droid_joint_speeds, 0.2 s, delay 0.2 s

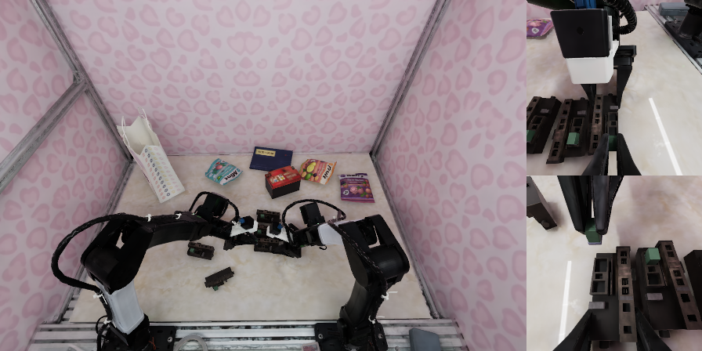R joints 15 101 41 -6 -46 -58, 280 -100 17, 7 77 -63, 100 -10 -1, 41. L joints -32 106 57 -4 50 48, 274 -24 73, -10 -85 -52, -99 12 -2, 10. Camera -121 -61 880, 65 0 -76, -1 -100 -1

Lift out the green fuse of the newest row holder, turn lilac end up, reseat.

[0.00, 0.00, 0.00, 0.00, 0.00, 0.00, 1.00, 0.05, 0.27, 0.05, 1.37, 0.09, 0.79, 1.00]
